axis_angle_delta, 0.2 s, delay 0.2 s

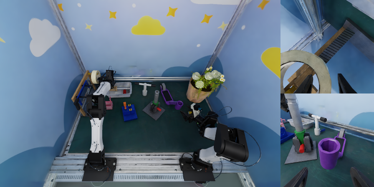R 331 -283 137, 80 58 -14, 59 -81 4, 70. L 597 420 151, 47 77 -43, -68 1 -73, 44. Camera -142 54 870, 65 0 -76, 0 -100 0

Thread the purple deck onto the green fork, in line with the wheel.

right position: 0.0 0.0 0.0; gripper: 7.0
left position: 0.1 0.0 0.4; rotation: -0.03 -1.00 0.03 0.6; gripper: 4.5
